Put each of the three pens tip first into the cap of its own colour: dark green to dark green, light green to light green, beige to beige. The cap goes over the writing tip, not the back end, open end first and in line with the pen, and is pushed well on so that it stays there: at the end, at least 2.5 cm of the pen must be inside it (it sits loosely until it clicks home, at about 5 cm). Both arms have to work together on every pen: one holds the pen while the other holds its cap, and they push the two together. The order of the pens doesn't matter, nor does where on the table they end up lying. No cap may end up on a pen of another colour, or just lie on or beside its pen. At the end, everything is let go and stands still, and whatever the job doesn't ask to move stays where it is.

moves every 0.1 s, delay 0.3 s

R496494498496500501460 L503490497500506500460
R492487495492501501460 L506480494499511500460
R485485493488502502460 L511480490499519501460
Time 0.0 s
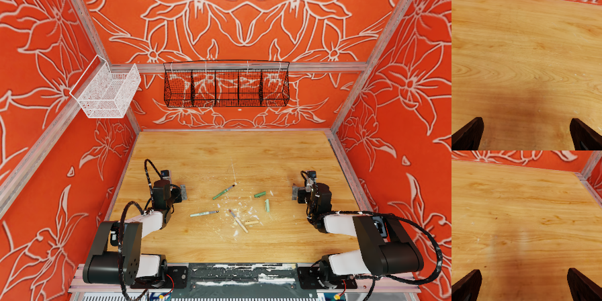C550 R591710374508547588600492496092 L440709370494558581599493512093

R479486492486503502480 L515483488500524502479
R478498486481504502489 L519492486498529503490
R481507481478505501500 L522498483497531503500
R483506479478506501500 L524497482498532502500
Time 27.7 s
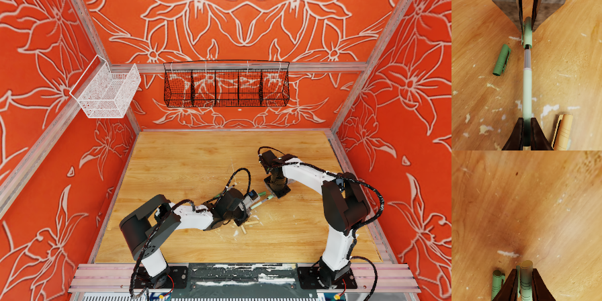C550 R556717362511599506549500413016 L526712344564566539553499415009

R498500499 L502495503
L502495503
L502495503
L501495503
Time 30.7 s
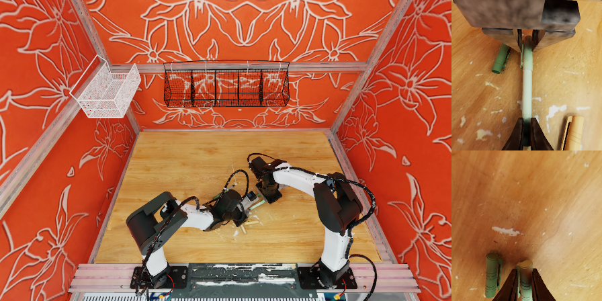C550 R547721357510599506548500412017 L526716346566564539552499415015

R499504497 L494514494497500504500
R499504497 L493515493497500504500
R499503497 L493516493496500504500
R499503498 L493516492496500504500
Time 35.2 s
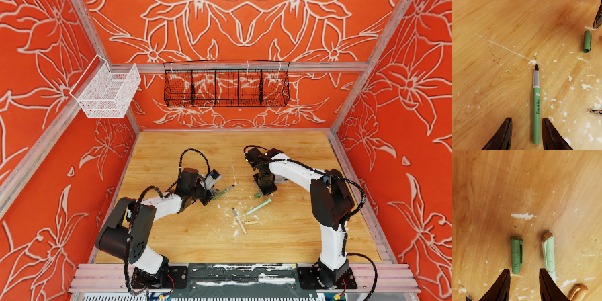C550 R542714362507600501534499406032 L490708366560563550563502422033

R508502505501503497500 L501513488495503500500
R508502505501503497500 L501513488495503500500
R508502505501503497500 L501513487495503500500
R508503505501503497500 L501513487494503500500
R508502505501503497500 L500513487494503500500
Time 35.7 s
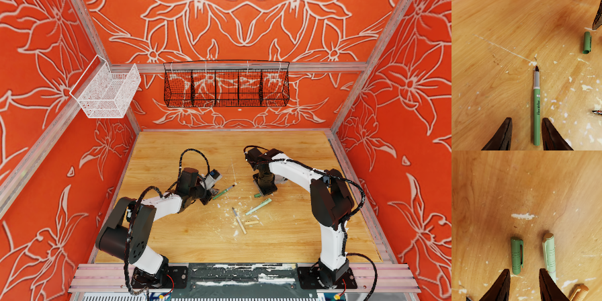C550 R542714362507600501534499406032 L490707367560562551563503422033

R507502505501503498500 L501513487494503500500
R506502504 L500513487494503501500
R506502504 L500514487494503501500
R505502503 L500513488494503501500
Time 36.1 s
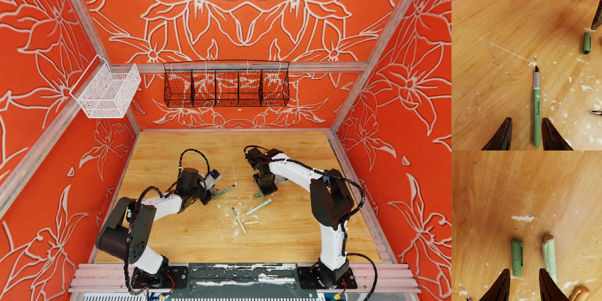C550 R543714362508600502533499406032 L490707367560562550563503422033

R506502503 L500513488494503501500
R506502503 L500513487494503501500
R506502503 L500513487494502500500
R506502502 L500513488494502500500
R505502502 L500513488494502500500
R505502502 L500513487494502500500
R504502501 L500513488494502500500
R504502501 L500513488494502500500
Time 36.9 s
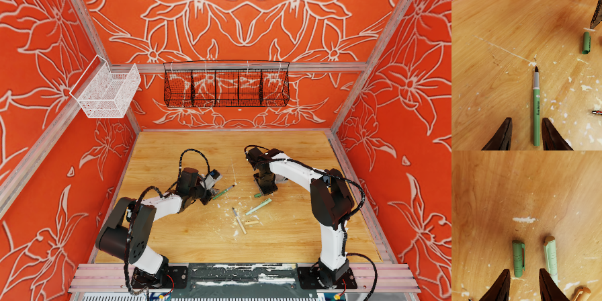C550 R543714363508600502532499405032 L490707367560562550562503422033

R504502501 L500513488494502500500
R504502501 L500513487494503500500
R504502501 L500513487494502500500
R503502501 L500512489494502501500
R502502501 L500511490495502501500
L500511491495502501500
L500511491495502501500
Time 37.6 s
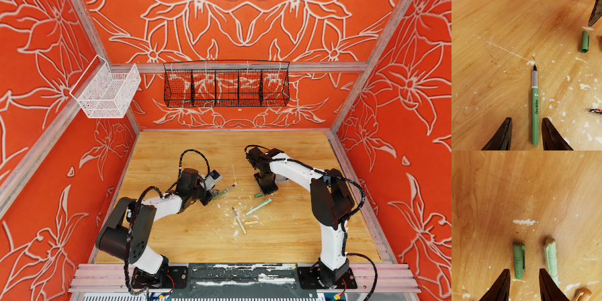C550 R544714363509600502531499405032 L490708366561562550562502422033

L500511491495502501500
L500510491495502501500
L500509491496502501500
L500508491496502501500
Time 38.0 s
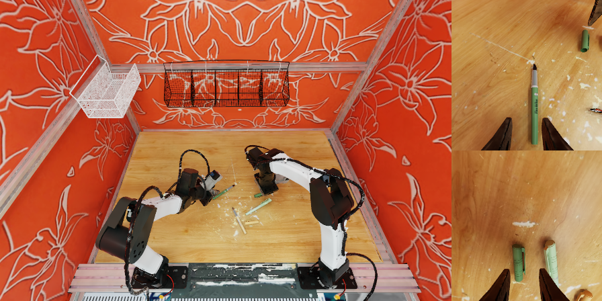C550 R544714363509600502531499405032 L490708366561562549562502422033

L500508492496501500500
L500507492496501500500
L500507492496501500500
L500508492496501500500
L500508492497501500500
L500508492496501500500
L500507493497501500500
L500505494497501500500
L500505494497501500500
